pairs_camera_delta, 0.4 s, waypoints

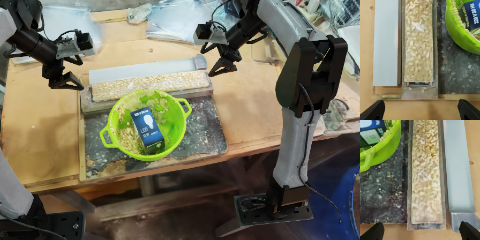R 84 -176 761, -64 47 61, -20 -87 45, 88. L -282 -129 706, 45 35 83, 20 86 -47, 88. Camera 736, 5 -48 -88

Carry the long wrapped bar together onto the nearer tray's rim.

R: position x=+10 y=+0 z=-20 rotation rx=+1.2 ry=+1.9 rz=-2.0 grip=-1 | L: position x=-10 y=+4 z=-17 rotation rx=-0.4 ry=-1.5 rz=+0.9 grip=+1
